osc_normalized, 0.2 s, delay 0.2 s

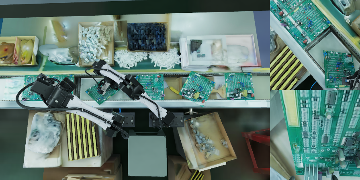R 233 198 92, -36 -15 -92, 59 73 -35, 39. L 145 402 442, 32 39 -86, 76 -65 -2, 92. Camera -11 -2 1234, 19 5 -98, 0 -100 -5

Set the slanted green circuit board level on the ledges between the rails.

[0.002, 0.001, 0.004, 0.000, 0.000, 0.000, 0.17, 0.000, 0.000, 0.000, 0.000, 0.000, 0.000, -1.00]
